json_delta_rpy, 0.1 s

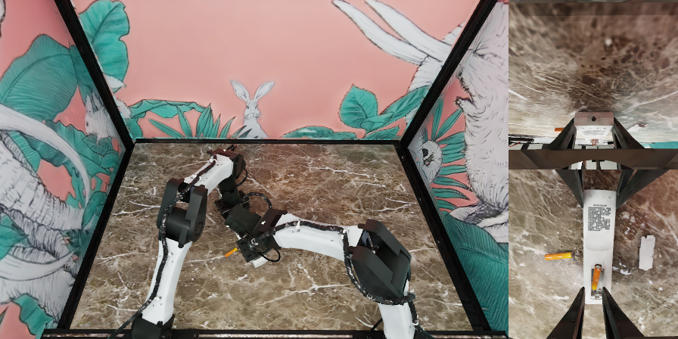R 252 63 53, 25 13 -96, 51 -86 1, 24. L 365 119 18, -34 -18 -92, 50 -87 -2, 48. Camera -109 61 881, 63 0 -78, 1 -100 0

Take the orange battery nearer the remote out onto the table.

{"right": {"grip": 0.25}, "left": {"grip": 0.33}}
